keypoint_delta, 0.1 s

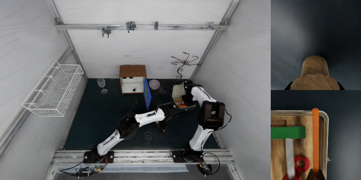R 447 793 501, 27 96 6, 19 1 -98, 6. L 210 840 311, 9 99 -8, 74 -1 68, 54. Camera 883, 1 77 64, 100 -1 0

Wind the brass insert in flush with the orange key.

R498500500500501495498501507 L500500500474500476526500524
